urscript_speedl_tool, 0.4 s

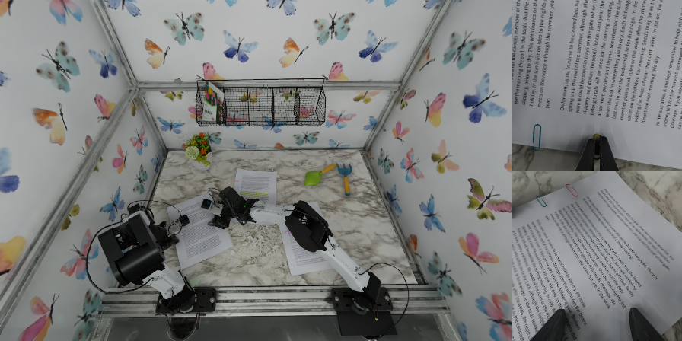R -192 875 439, -76 64 11, 13 -1 99, 60. L -332 873 335, 29 94 16, 56 -3 -83, 7. Camera 890, 0 78 63, 100 0 0

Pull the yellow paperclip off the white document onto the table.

speedl(in_tool([0.000, -0.001, 0.000, 0.01, 0.00, 0.00]), a=5) # right
rq_move(95) # right
speedl(in_tool([-0.042, 0.005, -0.038, 0.00, 0.00, 0.00]), a=5) # left
rq_move(246) # left
